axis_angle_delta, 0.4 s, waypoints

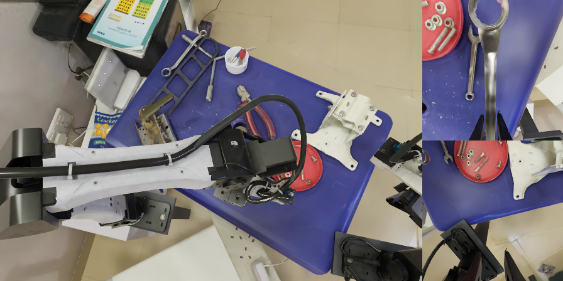R 132 -236 171, 12 20 -97, 83 -56 -2, 23. L 111 47 78, -1 -7 -100, -99 15 0, 12. Camera 33 35 664, 27 16 -95, 20 -97 -10

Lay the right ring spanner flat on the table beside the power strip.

right position: -0.1 -1.0 1.3; rotation: 0.48 -0.87 0.02 1.8; gripper: 2.4
left position: -4.1 -0.9 -2.3; rotation: -0.05 0.03 -1.00 8.4; gripper: 0.0
